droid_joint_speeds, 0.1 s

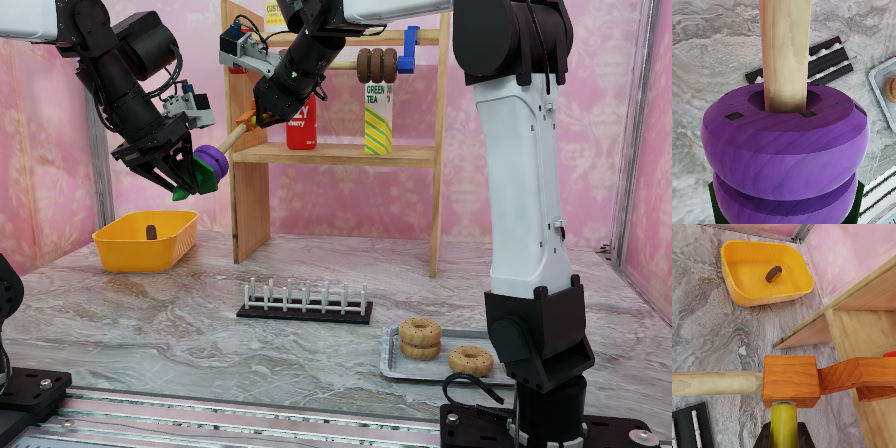R joints 46 100 99 -35 -2 -37, 350 62 297, 53 60 -60, 84 -27 47, 14. L joints -29 65 64 -59 13 -11, 219 139 212, 30 -42 -85, -41 -86 28, 20. Camera -508 -185 358, 96 15 -25, 16 -99 0

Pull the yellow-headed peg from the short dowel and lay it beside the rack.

[-0.04, -0.16, -0.16, 0.00, -0.03, -0.02, 0.98, 0.01, 0.00, 0.00, -0.01, -0.02, -0.05, 0.92]
